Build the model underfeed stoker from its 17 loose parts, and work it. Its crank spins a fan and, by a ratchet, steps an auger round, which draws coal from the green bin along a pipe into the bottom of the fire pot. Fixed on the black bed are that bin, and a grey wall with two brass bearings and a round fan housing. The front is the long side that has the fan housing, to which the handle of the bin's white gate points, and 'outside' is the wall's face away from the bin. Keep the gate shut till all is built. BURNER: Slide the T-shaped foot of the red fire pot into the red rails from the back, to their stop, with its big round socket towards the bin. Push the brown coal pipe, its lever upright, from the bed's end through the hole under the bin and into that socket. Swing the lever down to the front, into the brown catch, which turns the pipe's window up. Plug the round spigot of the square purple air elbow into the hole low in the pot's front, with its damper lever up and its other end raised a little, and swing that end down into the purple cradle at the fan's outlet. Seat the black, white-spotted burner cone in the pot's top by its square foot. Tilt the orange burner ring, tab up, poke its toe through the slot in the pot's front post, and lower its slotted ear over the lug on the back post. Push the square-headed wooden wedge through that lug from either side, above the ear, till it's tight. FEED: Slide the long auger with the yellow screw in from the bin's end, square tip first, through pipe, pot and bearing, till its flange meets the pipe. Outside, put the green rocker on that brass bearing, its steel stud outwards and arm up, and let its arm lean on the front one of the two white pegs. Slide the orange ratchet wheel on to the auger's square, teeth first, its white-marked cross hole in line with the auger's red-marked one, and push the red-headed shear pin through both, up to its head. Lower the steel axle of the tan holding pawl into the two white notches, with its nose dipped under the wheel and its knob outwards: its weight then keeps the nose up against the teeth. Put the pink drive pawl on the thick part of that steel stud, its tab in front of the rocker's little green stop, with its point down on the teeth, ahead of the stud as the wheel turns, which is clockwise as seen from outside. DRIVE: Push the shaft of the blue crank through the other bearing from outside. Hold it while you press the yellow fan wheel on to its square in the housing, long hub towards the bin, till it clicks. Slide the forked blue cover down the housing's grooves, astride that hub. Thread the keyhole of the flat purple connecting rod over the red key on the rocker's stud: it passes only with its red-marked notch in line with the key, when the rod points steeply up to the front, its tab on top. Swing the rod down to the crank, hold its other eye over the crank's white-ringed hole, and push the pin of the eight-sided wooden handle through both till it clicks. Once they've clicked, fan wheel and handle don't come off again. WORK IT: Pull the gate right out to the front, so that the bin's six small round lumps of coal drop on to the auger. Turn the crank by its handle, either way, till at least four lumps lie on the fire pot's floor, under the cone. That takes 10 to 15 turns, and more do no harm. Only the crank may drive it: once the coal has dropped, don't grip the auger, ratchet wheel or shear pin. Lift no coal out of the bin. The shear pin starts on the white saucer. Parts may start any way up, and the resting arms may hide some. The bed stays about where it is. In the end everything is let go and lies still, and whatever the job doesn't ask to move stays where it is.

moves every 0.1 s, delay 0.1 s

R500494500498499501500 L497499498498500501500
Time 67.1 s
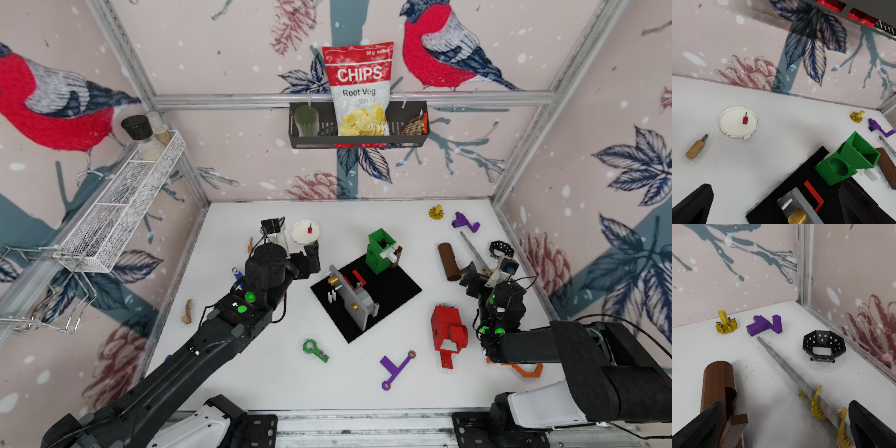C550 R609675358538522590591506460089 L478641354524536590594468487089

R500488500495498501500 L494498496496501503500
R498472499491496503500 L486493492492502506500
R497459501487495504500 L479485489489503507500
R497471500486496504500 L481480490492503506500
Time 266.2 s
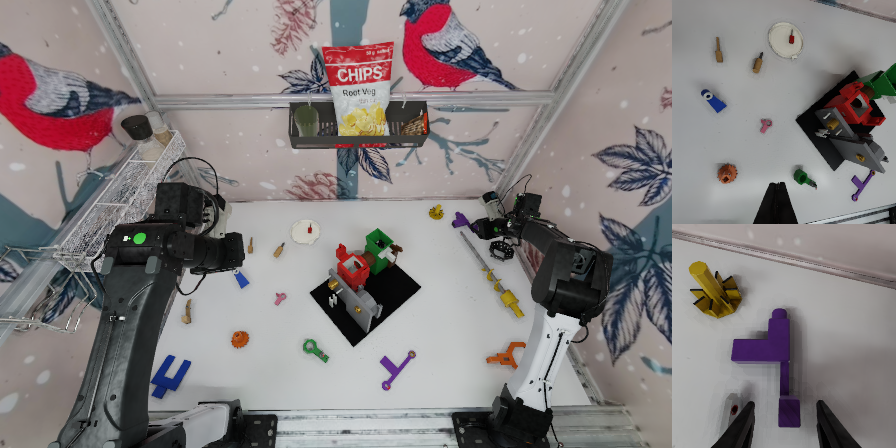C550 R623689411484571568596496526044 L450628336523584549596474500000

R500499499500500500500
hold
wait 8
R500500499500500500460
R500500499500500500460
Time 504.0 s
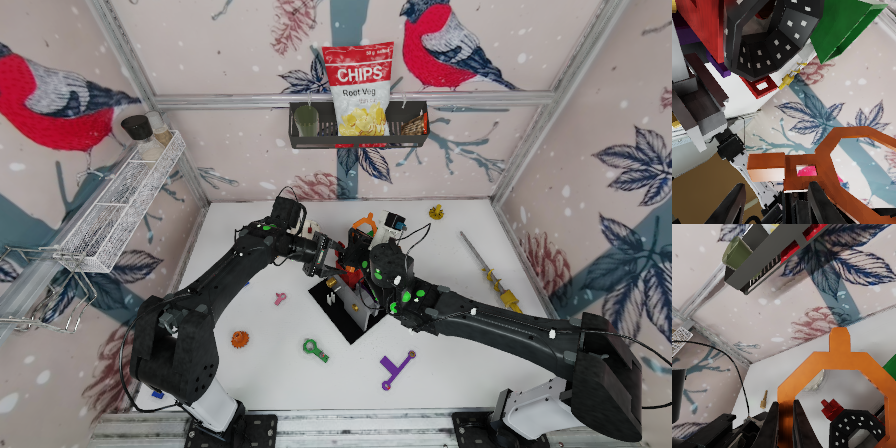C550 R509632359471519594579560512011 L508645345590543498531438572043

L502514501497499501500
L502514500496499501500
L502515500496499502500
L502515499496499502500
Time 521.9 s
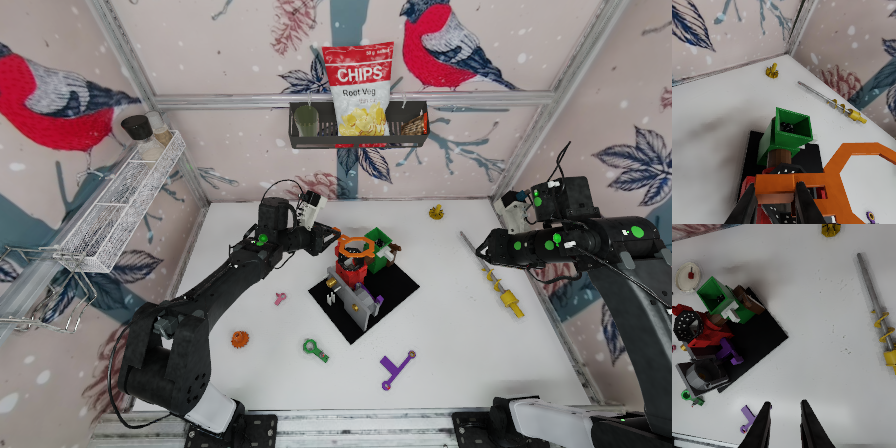C550 R579628339483585549598520498022 L500647367581539545558466425025

R499497501 L488508524529498515490
R500497501 L488505524529498515490
R500497501 L488505523529498515490
L487505523529498516490
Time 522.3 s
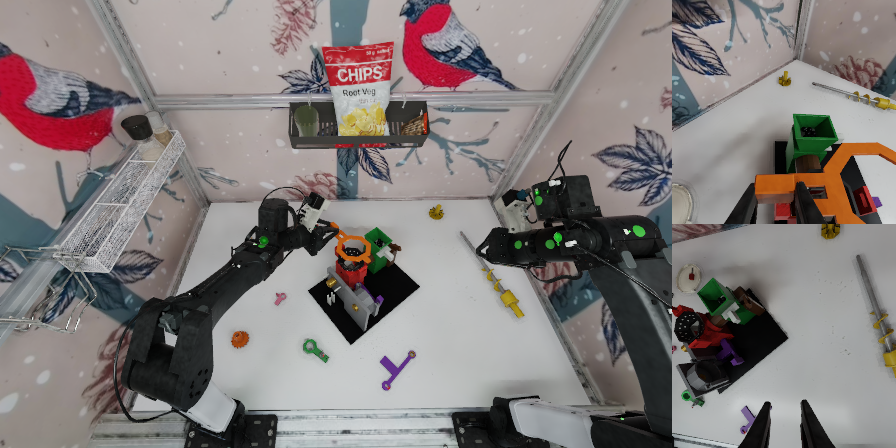C550 R579627339483585549598520498022 L499647372577535553557496418025

L488508521526497514490
L490510518524497513490
L494515513518497510490
L497518508513497507490
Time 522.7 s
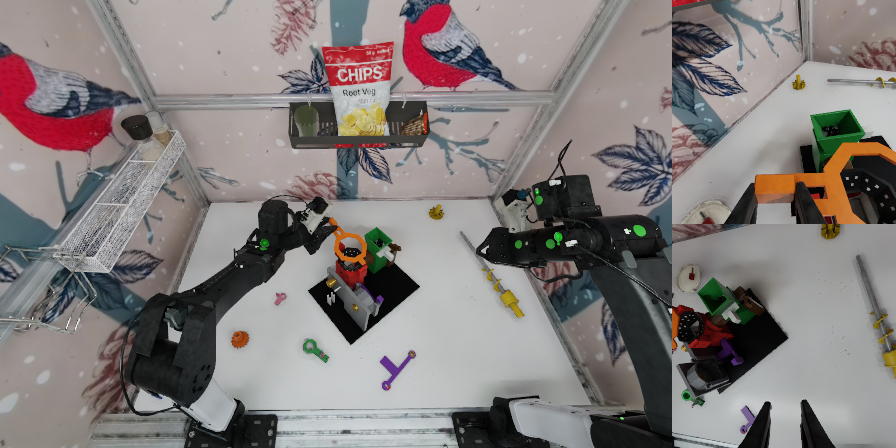C550 R579627339483585549598520498022 L498648376575532558556517419025

L498515506509497505490
L497514506506497503490
L497512506504496502490
L497512505503496502490
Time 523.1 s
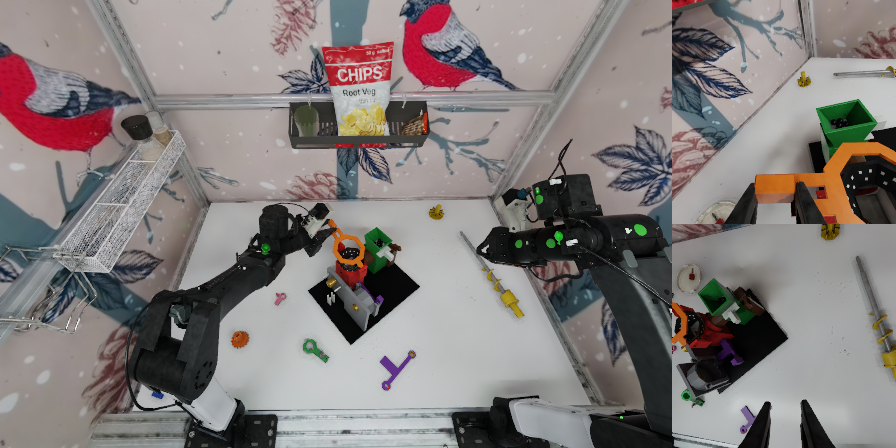C550 R579627339483585550598520498022 L497651377574530560555524420025

L497512504502496502490
L497508504502497501490
L498505504503498501490
L498502504503498500490
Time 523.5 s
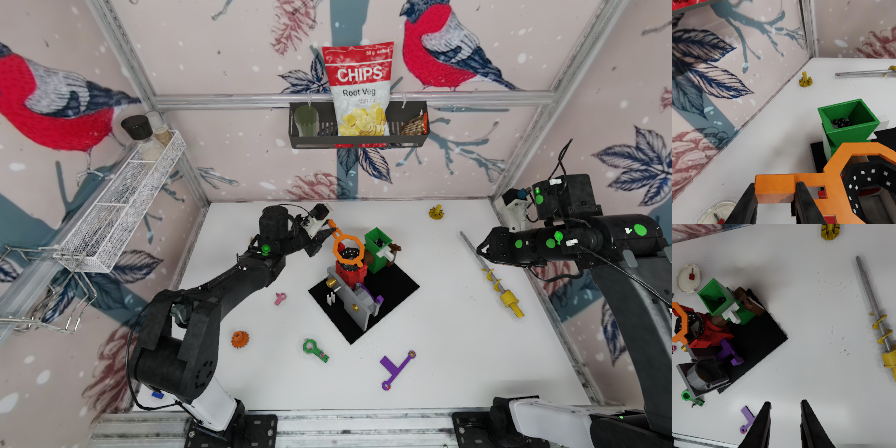C550 R579627339484585550598520498022 L497651377574529561555525421025

L498499504503498500490
L498497503503498500490
L498497503503498500490
L498497503503498500490
L498497504503498500490
L498498503503498500490
L498497503503498500490
L498497503503498500490
L498498503503498500490
L498498503503498500490
L498498503503498500490
L498498503503498500490
L498498503503498500490
L498499503
L498501502
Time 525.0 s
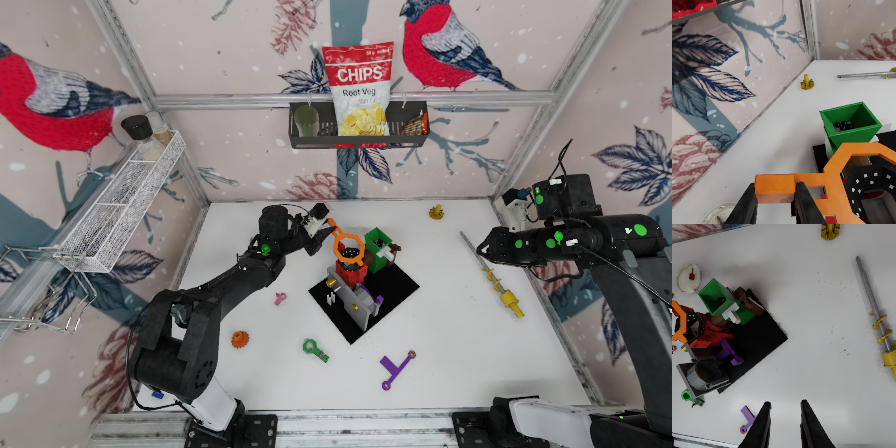C550 R579627339484585550598520498022 L497650378574528562556527421025

L499503501
L499504500
L499505500
L499505500
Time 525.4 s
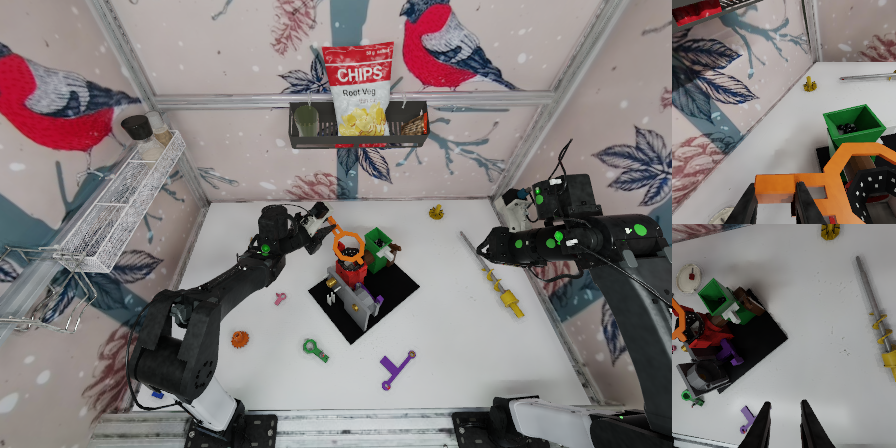C550 R579627339484585550598520498022 L497649378573527563556528422025

L499505500
L498512499498499501490
L498519499497498502490
L498519499497498502490
L499520499496498502490
L501520500497498501490
L501519500497499501490
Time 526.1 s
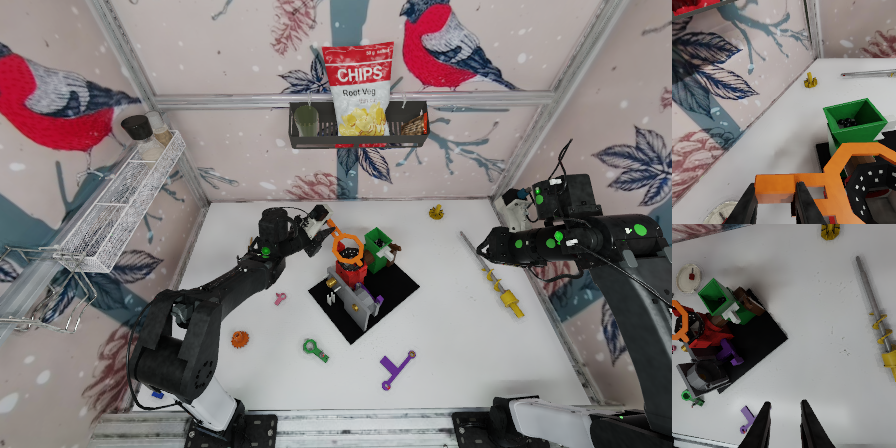C550 R579627339484585550598520498022 L496651378572528563557528423025

L501519500497499501490
L501516500497499501490
L501514500497499501490
L501513500497499501490
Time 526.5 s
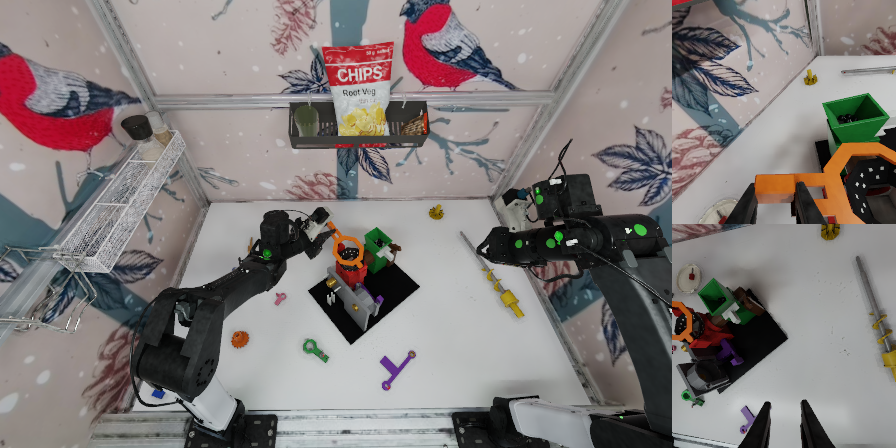C550 R579627339484585550598520498022 L496654378572528564557528423025

L501507500498500500490
L502502501499501500490
L502502501
L502502501
L501502501
L502502500
L502502500
L502502501
L502502501
L502502500
L502502501
L502502501
L502502501
L502502501
L502502501
L501501500
L501501500
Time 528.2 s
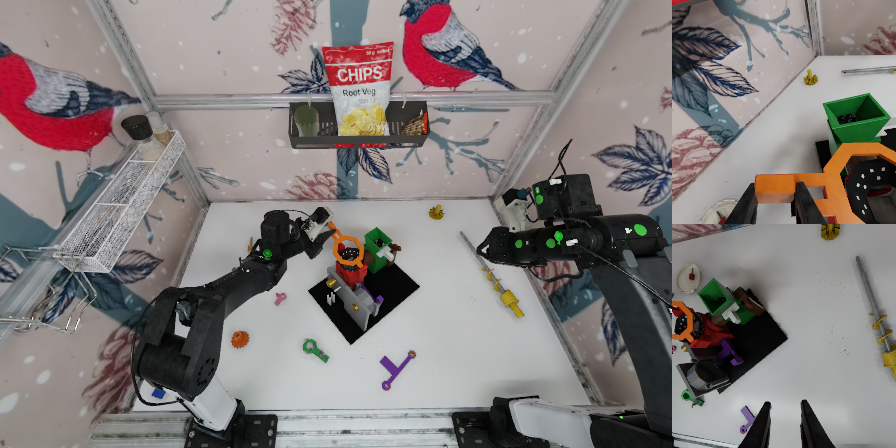C550 R579627339484585550598520498022 L497654378572528564557528423025

hold
hold
L501502499
L500502499
L500502499
L500502500
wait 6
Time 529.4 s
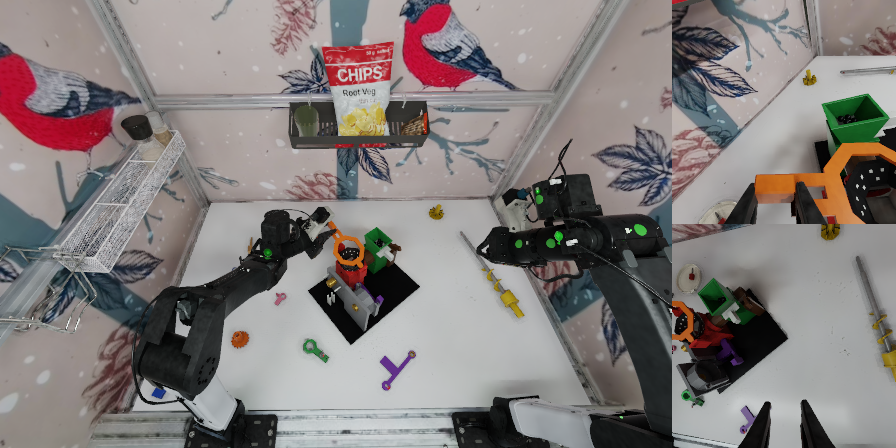C550 R579627339484585550598520498022 L497654378572529563557527422025

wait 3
L501501499
L501502498
L501503497
L502504496
L503505495
L504505494
L504506493
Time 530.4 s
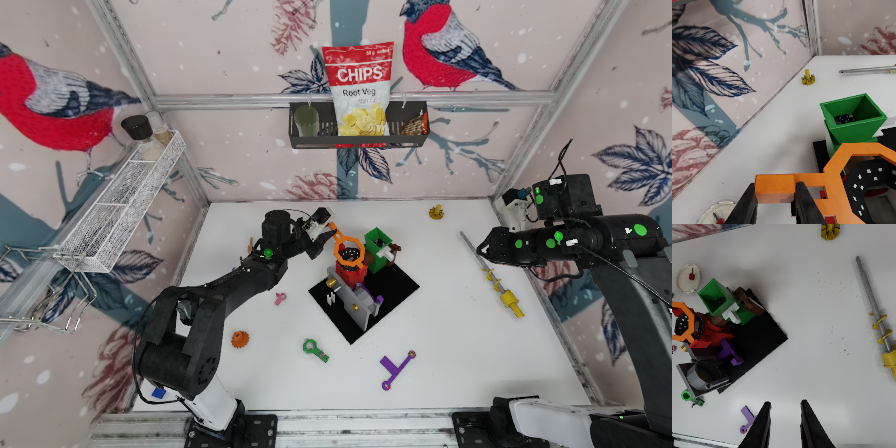C550 R579627339484585550598520498022 L497654377573529562556527422025

L504506491
L504507491
L504506491
L503504492
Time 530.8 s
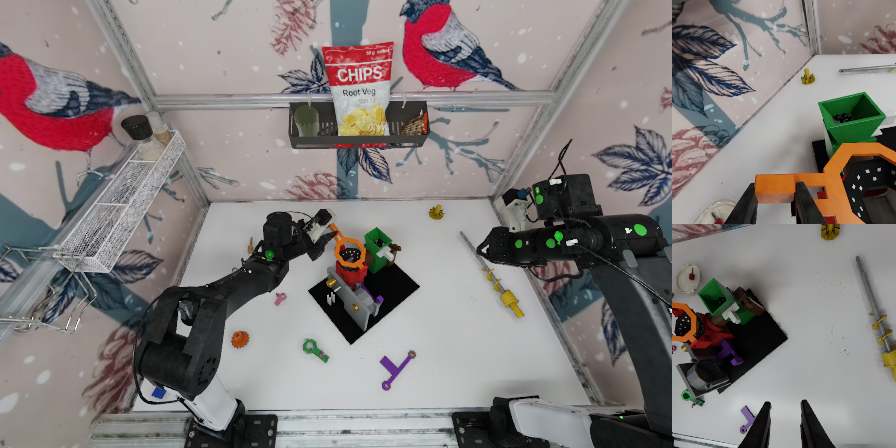C550 R579627339484585550598520498022 L498655377572529562556527422025

L500501495
L499501496
L499501496
L499501496
L499501496
L499501496
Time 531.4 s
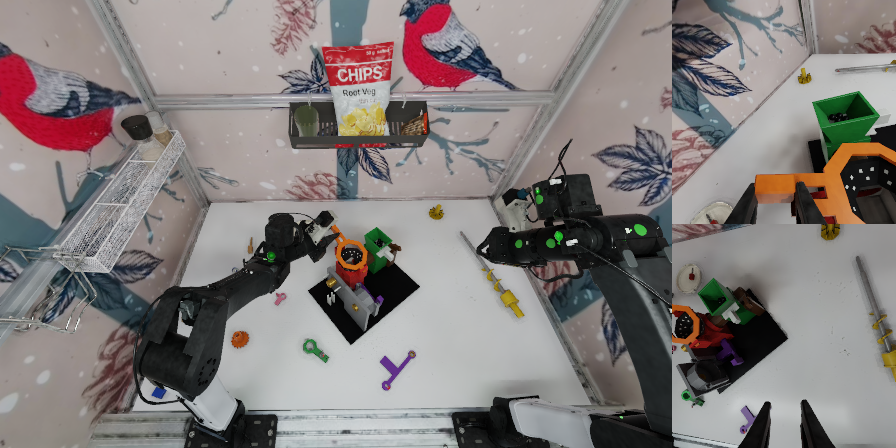C550 R579627339484585550598520498022 L499656376573530562556527421025

L499499497
L498498498
L498497498
L498497499
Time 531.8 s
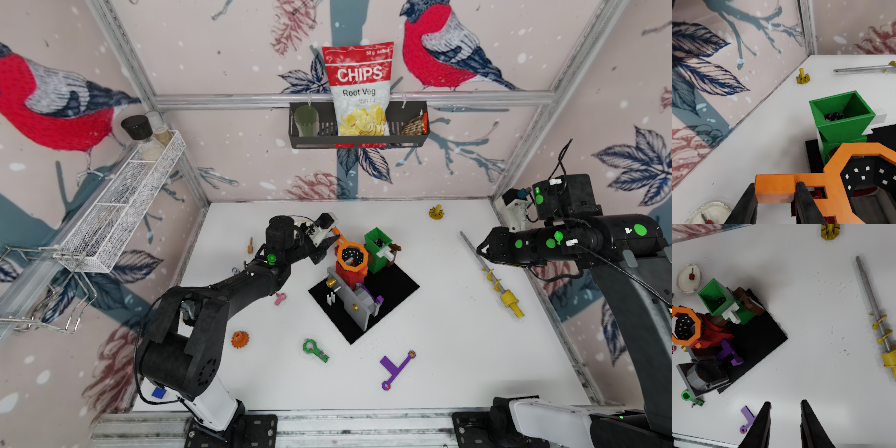C550 R579627339484585550598520498022 L500657375573529562556526421025

L498497499
L498497499
L498498499500499500490
L497499499
L497501500498499498490
L497503501497499497490
L497503501497498497490
L498503502497498497490
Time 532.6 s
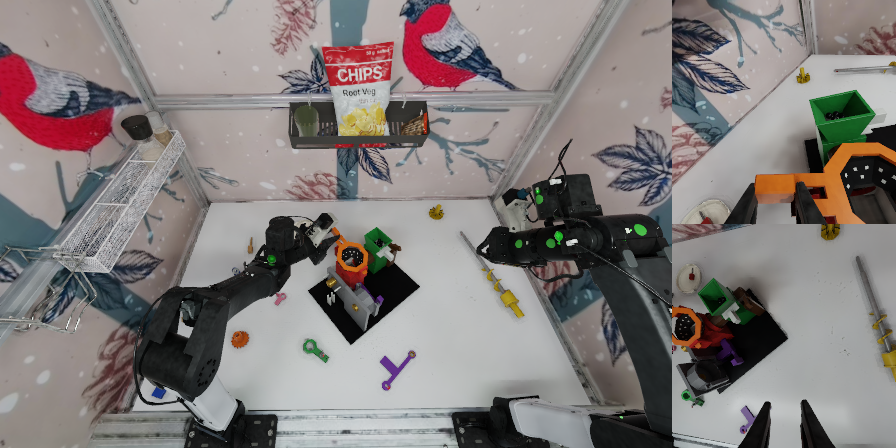C550 R579627339484585550598520498022 L499657375573529562557524421025

L498502502498499498490
L498501502
L498501502
L499501502
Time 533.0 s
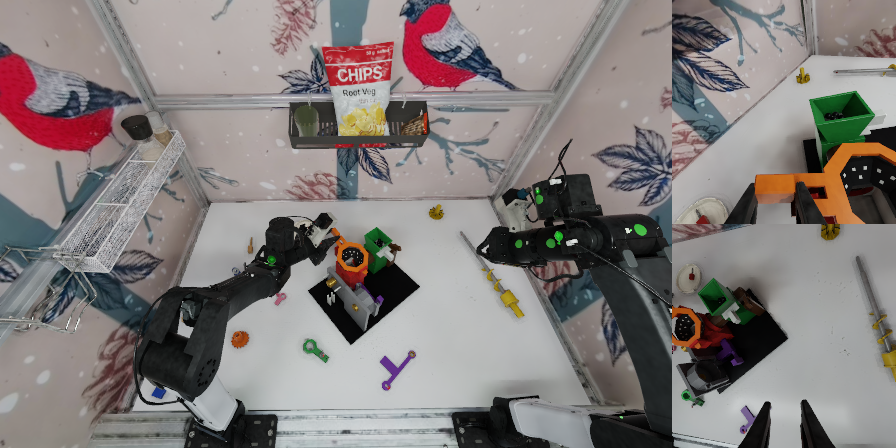C550 R579627339484585550598520498022 L499657375573529562558522421025

L498501502
L498501502
L499501502
L499501502
L499501502
L499501502
L499501502
L499501502
L499501502
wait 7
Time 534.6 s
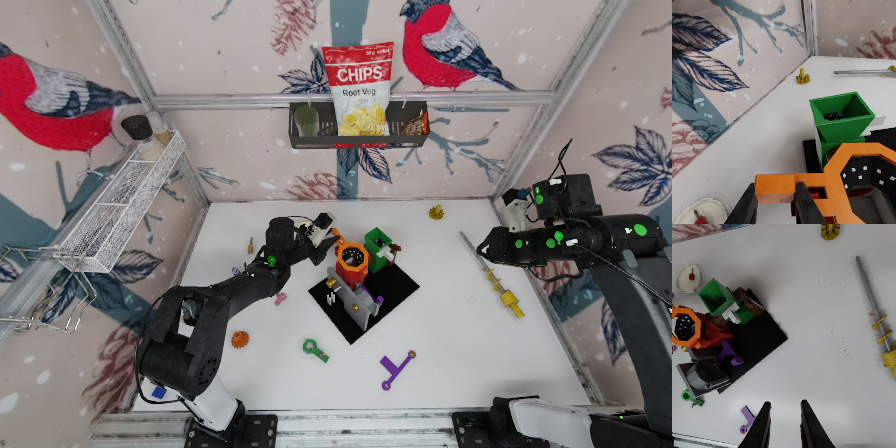C550 R579627339484585550598520498022 L499658375573529562558521421025

L499501501
L498501501499499500490
L498501501
L497501502498499499490
L497501502
L498501501
hold
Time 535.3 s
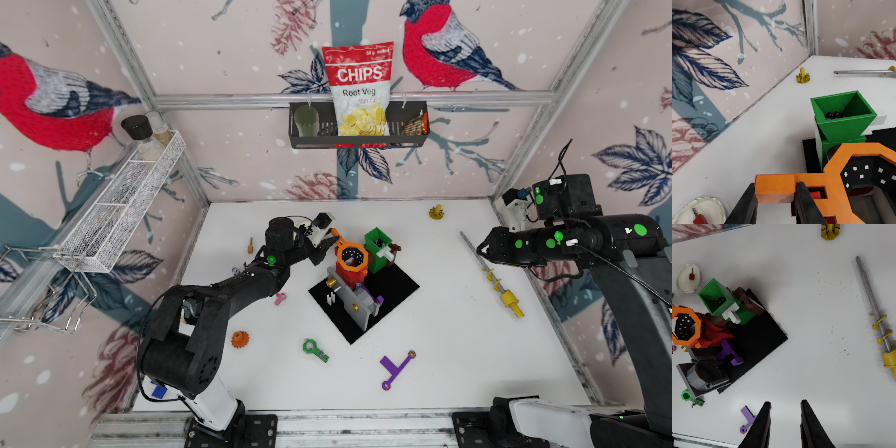C550 R579627339484585550598520498022 L499658375573529562559519421025

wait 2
L499500501
L499501501
L499502501498500499490
L498504501497500498490
L498505501497500497490
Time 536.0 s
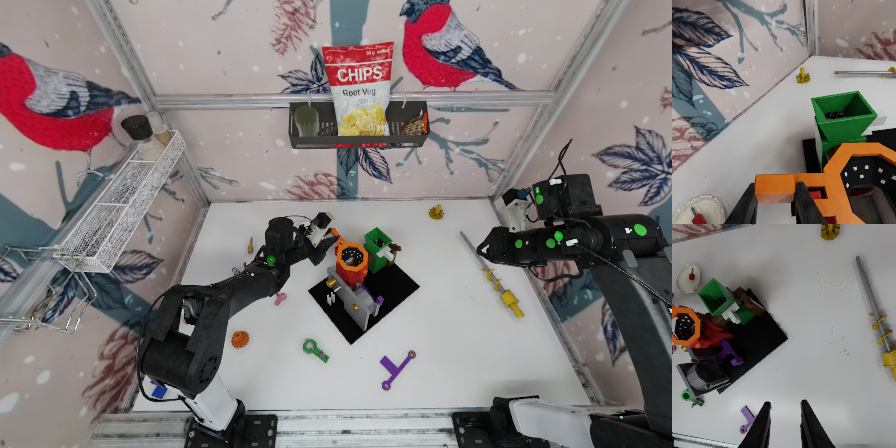C550 R579627339484585550598520498022 L499658375573529561559518421025

L499506502496500497490
L500505501497500498490
L500504500497500498490
hold
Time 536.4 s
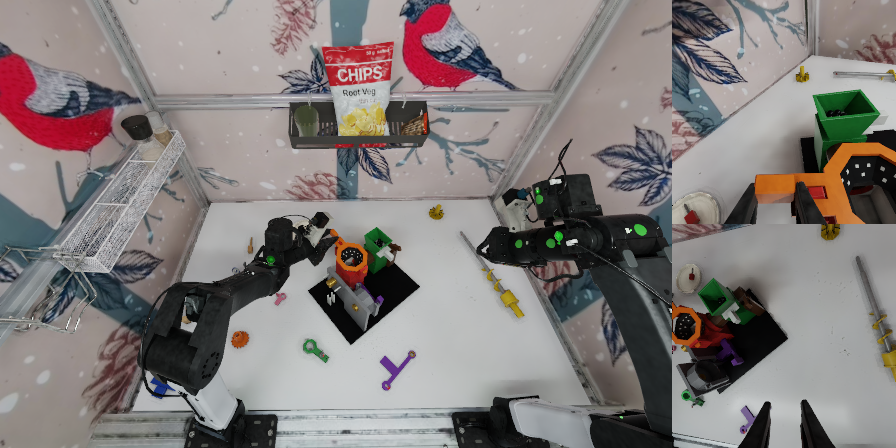C550 R579627339484585550598520498022 L498660375574530561560513421025

hold
hold
hold
L500501500
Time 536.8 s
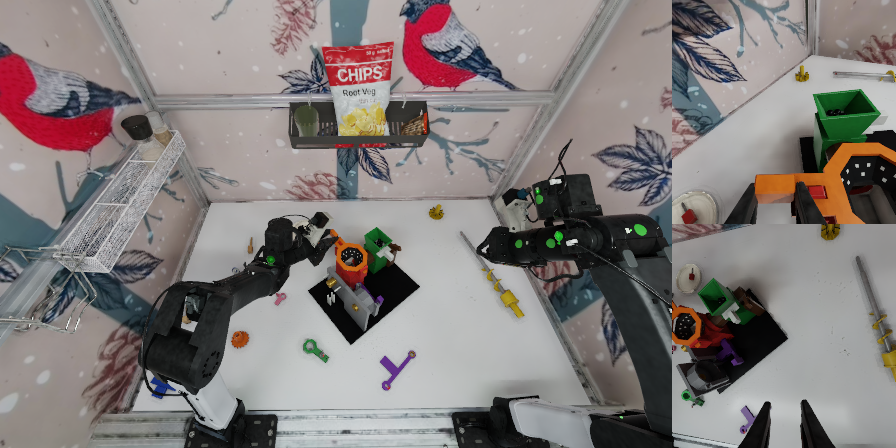C550 R579627339484585550598520498022 L498660375574530561560512421025

L500502500499500498490
L500505500496500497490
L499508501495500496490
L499507500496500496490
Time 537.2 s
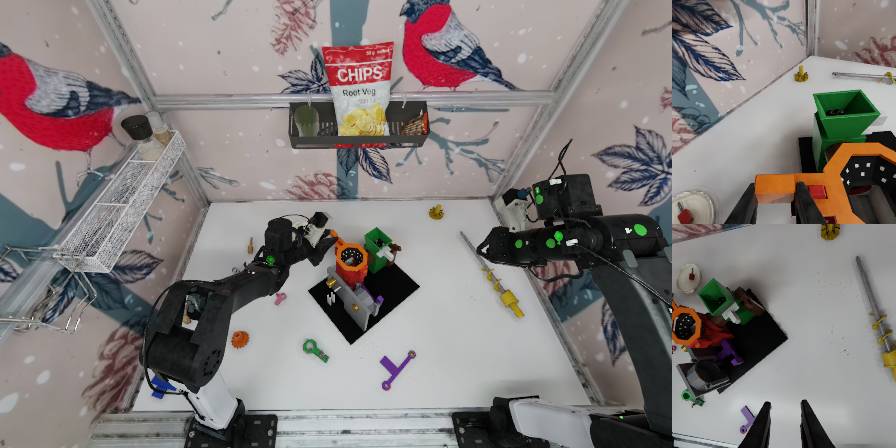C550 R579627339484585550598520498022 L498661376574530560560510421025

L500507500495500496490
L500508500495500496490
L500507500495500496490
L500506500496500497490
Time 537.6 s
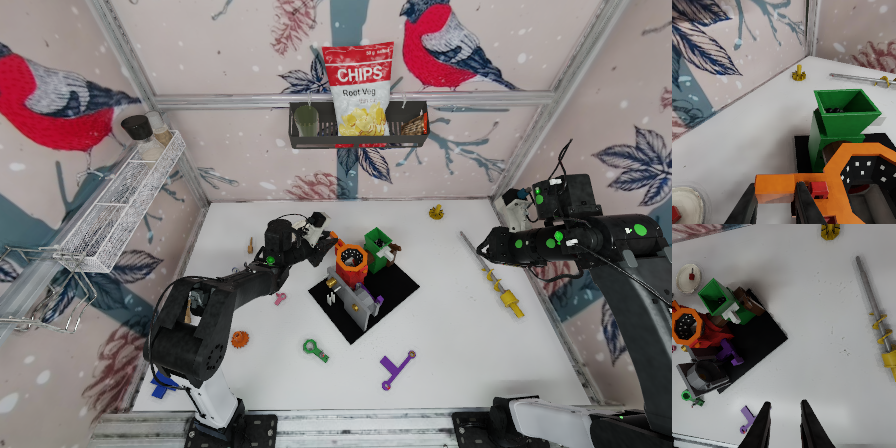C550 R579627339484585550598520498022 L498663376576530558560503420025

L500505500497500497490
L500503499
L500502499
hold
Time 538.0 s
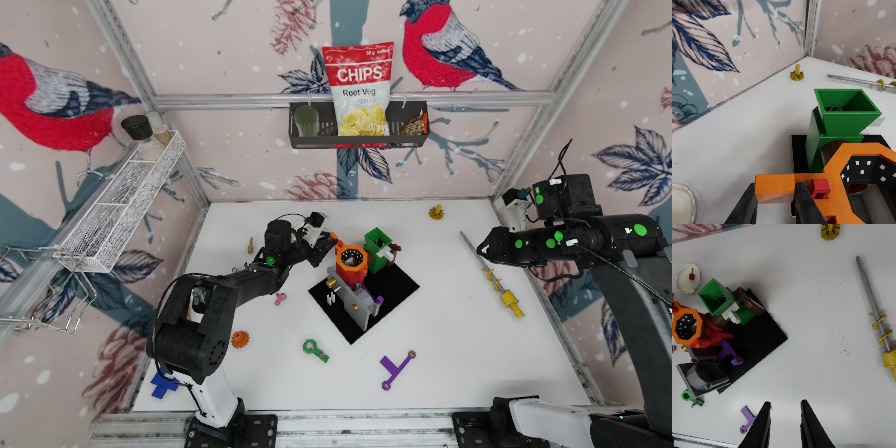C550 R579627339484585550598520498022 L498664376577530557560499420025

hold
hold
hold
hold
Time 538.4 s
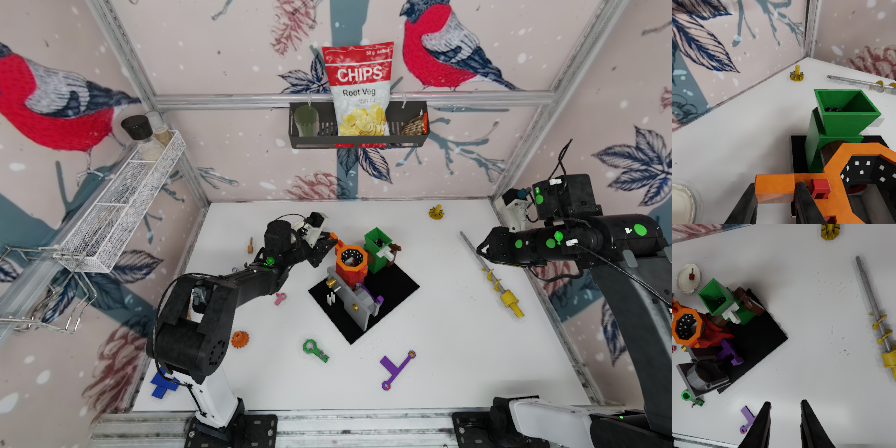C550 R579627339484585550598520498022 L498664376577529557560498420025

hold
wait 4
L500500500
L500500500500500500514
hold
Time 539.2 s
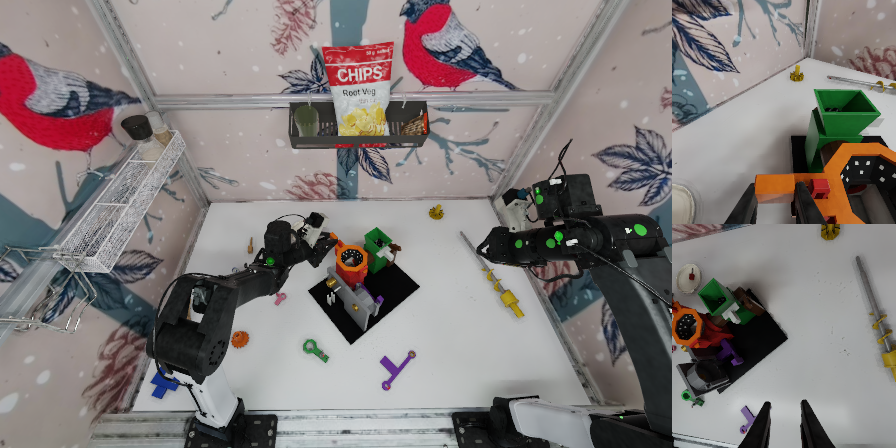C550 R579627339484585550598520498022 L498664376577529557560498420026

hold
L500501500500500500491
L500501500500500500491
L500501500500500500494
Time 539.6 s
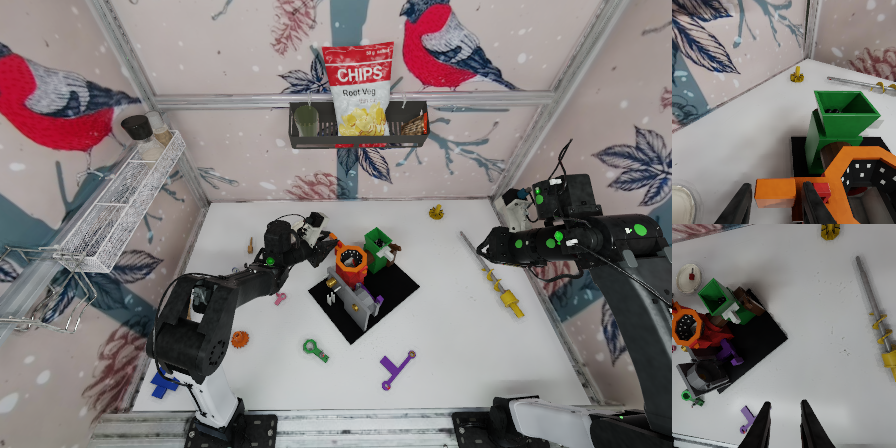C550 R579627339484585550598520498022 L498664376577528557560498420032

hold
L500502499
L500503499
L500503499
L500502500
L500502500
L500502500
L500502500
L500502500
L500502500
L500502500
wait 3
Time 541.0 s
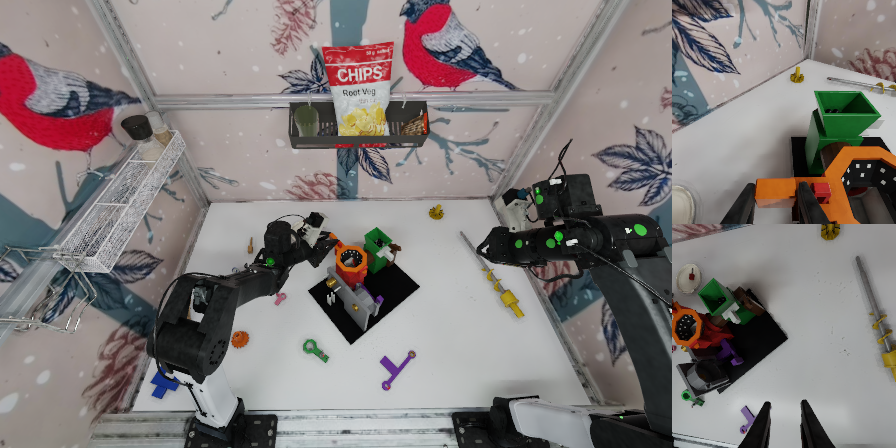C550 R579627339484585550598520498022 L498664376577528557560498420029

hold
L494495496501500501500
L489488492502500502500
L482487486
L477484480
L474483479502500501500
L474484479501500501500
